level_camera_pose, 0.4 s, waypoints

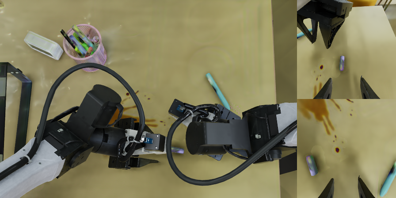R 46 828 163, -40 86 31, 47 -9 88, 36. L -54 801 112, 73 68 -8, -11 1 -99, 44. Camera 873, -8 96 27, 100 8 0
R511707291460586531547491588036 L487700278573568492489501401044

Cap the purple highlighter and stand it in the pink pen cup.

R524704311461563567586499551046 L490705280573568488484499401044
